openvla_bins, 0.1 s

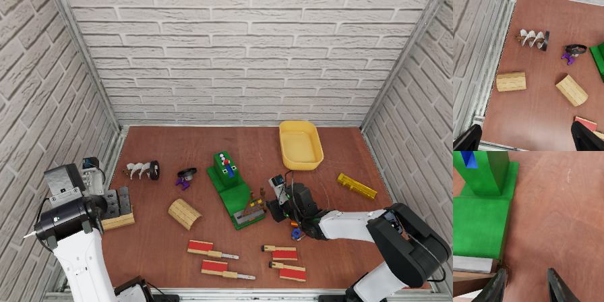R 168 178 946, -38 -11 92, 88 -36 32, 47. L -313 132 693, -13 4 99, 98 -15 13, 93. Camera 901, 0 -63 -77

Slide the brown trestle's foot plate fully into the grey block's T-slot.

126 129 128 128 128 128 124 128 128 128 128 128 128 254
